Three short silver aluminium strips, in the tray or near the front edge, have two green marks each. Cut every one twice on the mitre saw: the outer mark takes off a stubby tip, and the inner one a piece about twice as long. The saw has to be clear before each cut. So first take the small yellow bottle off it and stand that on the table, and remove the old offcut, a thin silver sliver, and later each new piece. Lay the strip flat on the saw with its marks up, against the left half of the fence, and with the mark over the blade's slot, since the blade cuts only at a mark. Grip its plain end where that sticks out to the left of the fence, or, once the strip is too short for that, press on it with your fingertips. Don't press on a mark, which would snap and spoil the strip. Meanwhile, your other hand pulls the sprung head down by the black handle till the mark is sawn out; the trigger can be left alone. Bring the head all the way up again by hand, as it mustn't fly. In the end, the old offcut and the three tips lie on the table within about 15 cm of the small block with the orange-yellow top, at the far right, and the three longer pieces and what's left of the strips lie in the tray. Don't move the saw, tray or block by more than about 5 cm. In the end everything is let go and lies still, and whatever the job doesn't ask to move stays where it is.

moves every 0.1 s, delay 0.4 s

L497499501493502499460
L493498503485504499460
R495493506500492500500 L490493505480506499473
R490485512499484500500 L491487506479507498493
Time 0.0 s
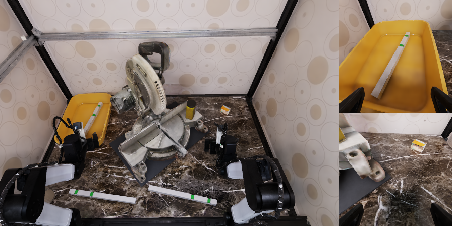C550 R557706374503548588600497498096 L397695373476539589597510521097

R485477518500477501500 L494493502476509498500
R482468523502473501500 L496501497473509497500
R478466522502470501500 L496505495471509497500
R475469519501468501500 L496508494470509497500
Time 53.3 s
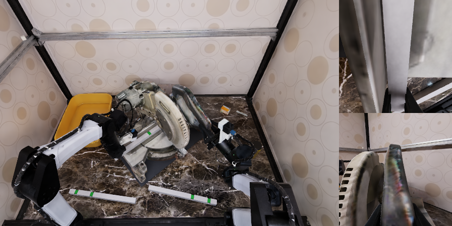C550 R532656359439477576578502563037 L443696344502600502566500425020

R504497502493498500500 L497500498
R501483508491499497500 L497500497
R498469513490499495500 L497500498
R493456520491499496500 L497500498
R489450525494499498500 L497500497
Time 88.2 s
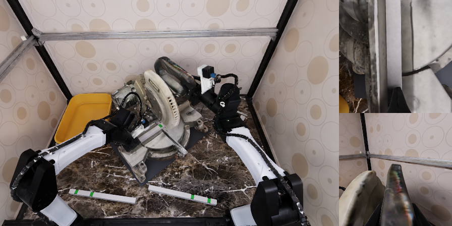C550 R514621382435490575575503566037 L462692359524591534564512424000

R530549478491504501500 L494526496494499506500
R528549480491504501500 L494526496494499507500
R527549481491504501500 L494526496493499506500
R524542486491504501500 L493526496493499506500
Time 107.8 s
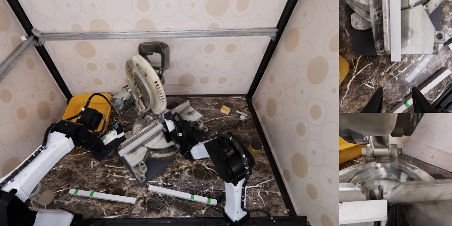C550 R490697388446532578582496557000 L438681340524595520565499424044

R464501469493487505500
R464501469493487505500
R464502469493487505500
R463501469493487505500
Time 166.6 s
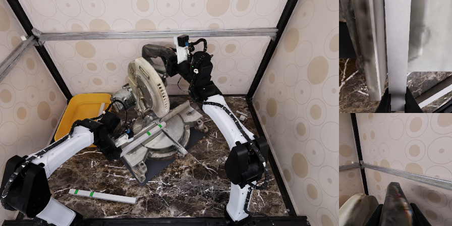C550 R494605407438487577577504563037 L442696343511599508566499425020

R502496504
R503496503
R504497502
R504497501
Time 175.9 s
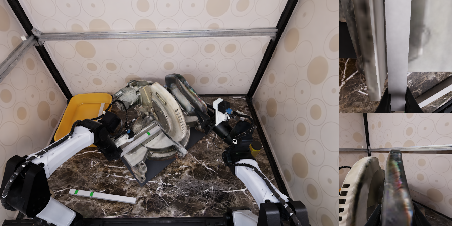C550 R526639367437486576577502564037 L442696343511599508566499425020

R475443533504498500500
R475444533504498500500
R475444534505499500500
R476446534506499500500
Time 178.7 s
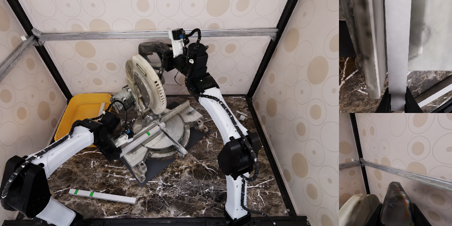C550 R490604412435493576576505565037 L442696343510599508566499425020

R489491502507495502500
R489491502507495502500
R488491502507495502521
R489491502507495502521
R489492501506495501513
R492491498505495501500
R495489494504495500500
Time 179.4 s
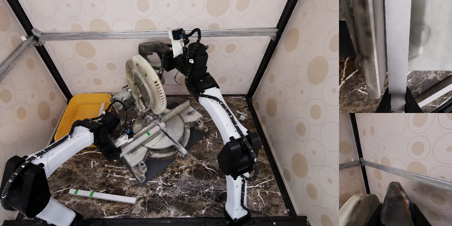C550 R490604412435493576576505565041 L442696343510599508566499425020

R497489493503496500500
R505498486501497500500
R512506483
R518510479
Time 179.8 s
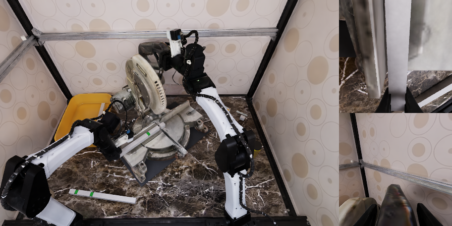C550 R488604415435489575575503566057 L442696343510599508566499425020

R517497480
R519486479503501501500
R519484480504501501500
R518489481
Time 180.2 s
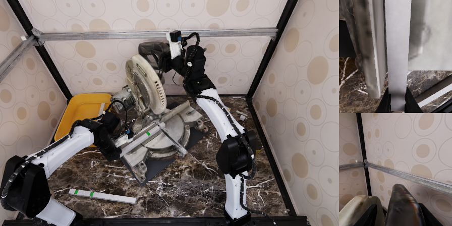C550 R487607412432489572573503569057 L442696343510599508566499425020

R516492483
R515493484
R514495485
R514495485
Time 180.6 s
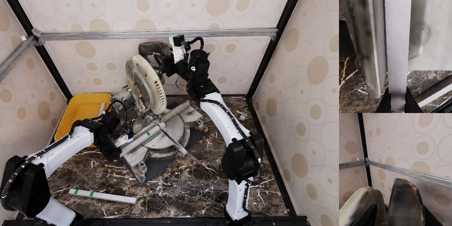C550 R490607408432489572573503569057 L442696343510599508566499425020

R514495485
R513494487
R511494489
R509494491
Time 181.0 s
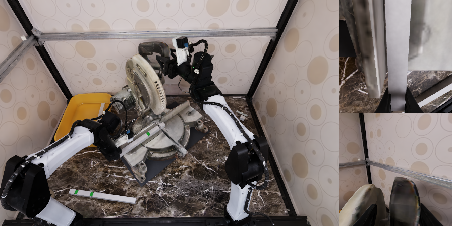C550 R493607405432488572573502569057 L442696343510599508566499425020

R508495492
R508495492
R508495492
R507494493
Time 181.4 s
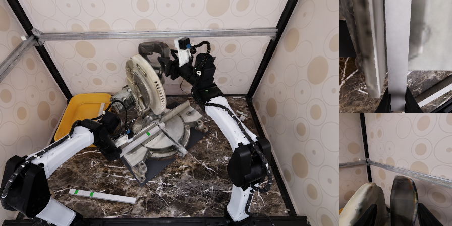C550 R494607404432488572572502569057 L441696343510599508566499425020

R505496496
R503501500
R502506503
R501508504
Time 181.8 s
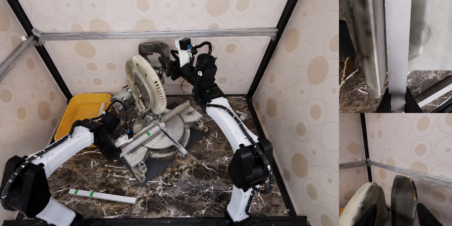C550 R495606402432487572572502569057 L441696343510599508566499425020

R500506504
R500505503
R499505503
R499504502
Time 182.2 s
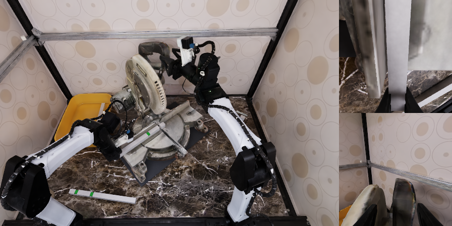C550 R496604401432486572572501569057 L441696343510599508566499425020

R499504502
R499504502
R499504502
R499503502
R499503502
R499503502
R499502502
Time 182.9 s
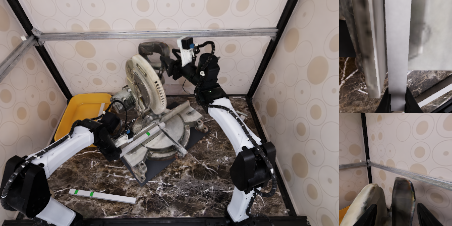C550 R496604401432487572573501569057 L441696343510599508566499425020

R499502502
R499502502
R499502502
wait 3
R500498499
R500498499
R506507489499500499494
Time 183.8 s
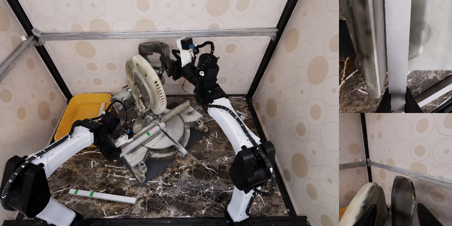C550 R496606402432488572573502569057 L441696343510599508566499425020

R512517479497500498494
R517523471496500497493
R521513464499501497500
R521504460502501497500
R519503461503500497500
R516511465502500497500
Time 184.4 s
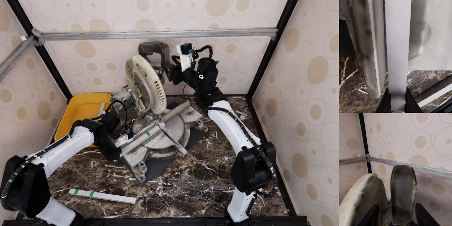C550 R497614401432494573573504568051 L441696343510599508566499425020

R514519469500500497500
R512523472500500497500
R509524474500500496500
R507523476501500496500
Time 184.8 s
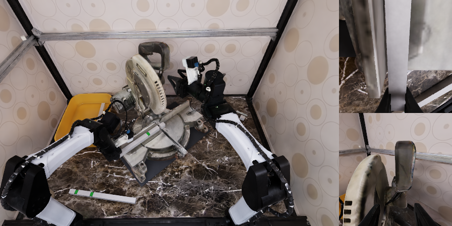C550 R503621391433500574574505567048 L441696343510599508566499425020

R506521478502500497500
R503523481502500497500
R500525484502501497500
R499524486502501497500
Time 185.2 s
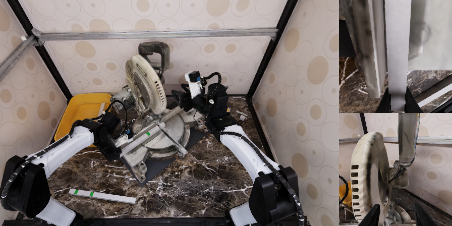C550 R506634383433509574574506567048 L441696343510599508566499425020

R497524488502501497500
R494524489503501497500
R492523491503501498500
R492525492503501498500
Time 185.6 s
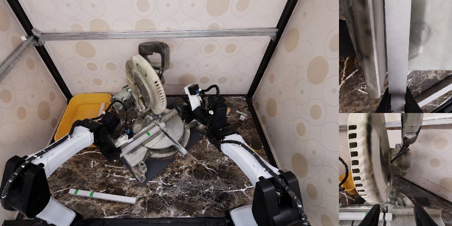C550 R507647379434517573574506566048 L441696343510599508566499425020

R492529494502501497500
R493532496501501497500
R492535496500501497500 L497500498
R492534496501502497500 L495500495501501500490
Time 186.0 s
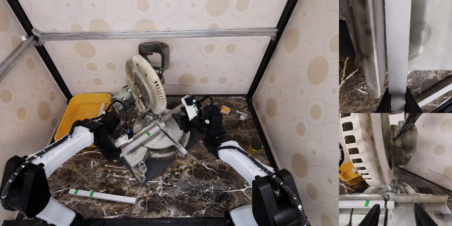C550 R506660375435523572575506566048 L441696343510599508566499425020

R492530496501501497500 L493500493
R494518497503501498500 L493500494
R496512499503501499500 L495500495
R496509498504501500500 L496500496501502499490
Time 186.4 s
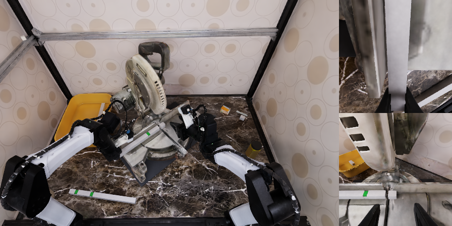C550 R504673374436529571575505566048 L441696343510599508566499425020

R495512497503501500500 L496500496
R495513496 L496500496
R496509497502500500500 L498500498
R496504498 L499500498501502498490
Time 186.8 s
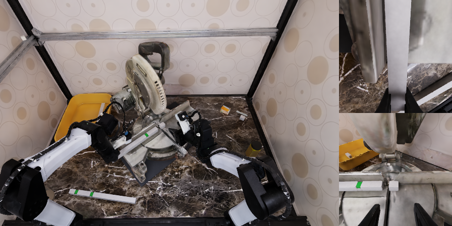C550 R502682373438533571576504565048 L440696341510599508567499426020

R496502498503500500500 L499500498501502498490
R496504497 L499499498501502498490
R496506497501500499500 L500499499501502498490
R497506497 L501499499501502498490
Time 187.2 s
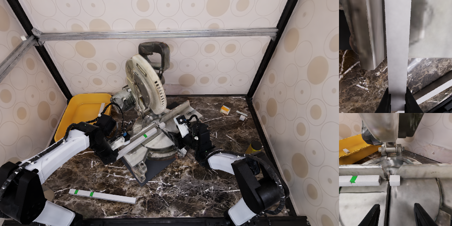C550 R502687372438534571576504564048 L438696340510599508567499425020

R497503497 L501499499501502498490
R498501497 L501499500501502498490
R498499497 L502499500501502498490
R498499497 L502499500501502498490
